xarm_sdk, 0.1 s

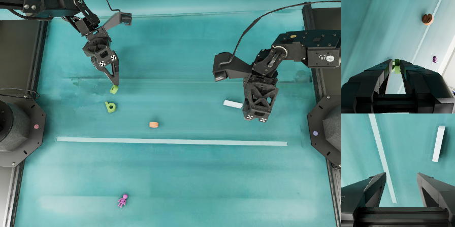R 41 -184 83, -34 8 -94, 91 -20 -35, 36. L 138 170 60, -63 -41 -66, -53 -40 75, 6. Camera -137 11 692, 27 1 -96, 0 -100 -1
right.set_servo_cartesian([40.8, -184.3, 82.9, -159.3, -0.4, 77.5])
right.set_gripper_position(541)
left.set_servo_cartesian([137.6, 170.2, 60.5, 131.6, 2.3, -55.2])
left.set_gripper_position(84)

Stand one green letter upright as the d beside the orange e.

right.set_servo_cartesian([41.5, -185.0, 81.8, -159.3, -0.2, 77.4])
right.set_gripper_position(544)
left.set_servo_cartesian([130.2, 151.0, 65.1, 130.3, -4.9, -64.6])
left.set_gripper_position(0)
